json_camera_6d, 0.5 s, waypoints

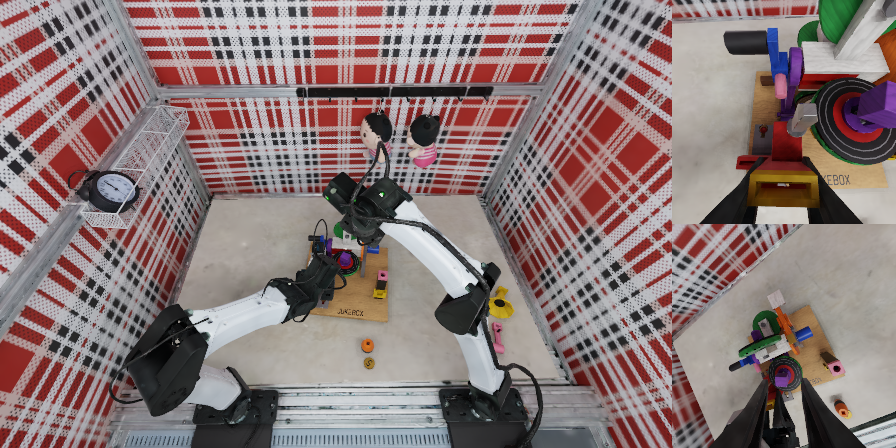R 72 17 772, 7 17 98, 83 54 -15, 36. L -45 154 853, 12 -7 99, 99 8 -12, 42. Camera 880, 0 -64 -77
{"right": {"position": [0.072, 0.017, 0.772], "rotation": [0.553, -0.827, 0.102, 0.831, 0.537, -0.148], "gripper": 0.036}, "left": {"position": [-0.045, 0.154, 0.853], "rotation": [0.073, -0.994, -0.075, 0.990, 0.082, -0.116], "gripper": 0.042}}

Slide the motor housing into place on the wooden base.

{"right": {"position": [0.072, 0.017, 0.772], "rotation": [0.553, -0.827, 0.101, 0.831, 0.537, -0.148], "gripper": 0.037}, "left": {"position": [-0.046, 0.161, 0.863], "rotation": [0.071, -0.992, -0.100, 0.994, 0.078, -0.074], "gripper": 0.000}}
